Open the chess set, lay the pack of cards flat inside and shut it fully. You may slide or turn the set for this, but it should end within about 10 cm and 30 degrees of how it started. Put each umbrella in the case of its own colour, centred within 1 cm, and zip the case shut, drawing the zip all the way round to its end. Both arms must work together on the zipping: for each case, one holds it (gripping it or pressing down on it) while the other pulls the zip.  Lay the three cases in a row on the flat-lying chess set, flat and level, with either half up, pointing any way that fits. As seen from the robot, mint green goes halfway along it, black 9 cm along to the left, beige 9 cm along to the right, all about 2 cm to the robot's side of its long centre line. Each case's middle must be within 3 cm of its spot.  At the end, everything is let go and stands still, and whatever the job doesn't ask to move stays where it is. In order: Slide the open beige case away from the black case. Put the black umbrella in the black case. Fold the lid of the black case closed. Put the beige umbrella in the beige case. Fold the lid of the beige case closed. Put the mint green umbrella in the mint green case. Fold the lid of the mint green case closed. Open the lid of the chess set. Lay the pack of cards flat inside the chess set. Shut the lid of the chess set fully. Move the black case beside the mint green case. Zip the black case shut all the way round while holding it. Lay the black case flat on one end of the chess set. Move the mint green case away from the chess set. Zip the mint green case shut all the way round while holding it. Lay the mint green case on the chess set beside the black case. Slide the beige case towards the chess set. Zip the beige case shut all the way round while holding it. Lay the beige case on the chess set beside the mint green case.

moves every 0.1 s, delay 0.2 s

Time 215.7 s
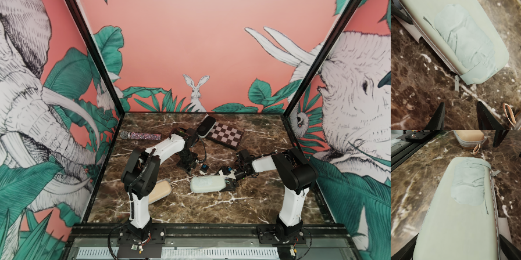C551 R529722338414546477473498596083 L499711350523596484447499415040

R500503499
R500503499
R500503500
R500503502
R500503502
R500503502
R500503502
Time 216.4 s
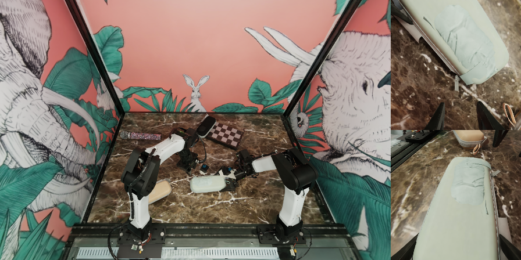C551 R529722338414546476473499596083 L499711350523596484447499415040

R500503502
R500503502
R500503501
R500503501
R501503501
R501503501
R501503501
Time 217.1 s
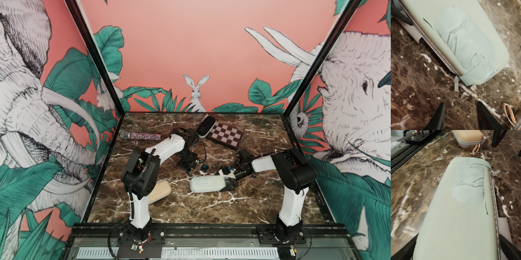C551 R529722338414545476473501596083 L499711350523596484447499415040

R501503501
R501503501
R501503501
R501503501
R501503501
R501503501
R501503501
R500502501 L501507502500500500492
R500502501 L503514504500500500492
R500502501 L503513504
R501502501 L504515503
R501502501 L504514501
R501502501 L503515499
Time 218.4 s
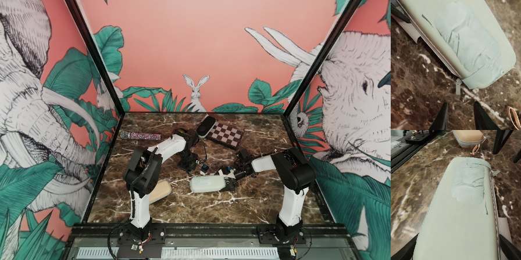C551 R528722338414546476473501596083 L499714351523596484447498415032

R501502501 L503515497
R501502501 L503514498
R501502501 L503513498
R501502500 L503513497
L503514496
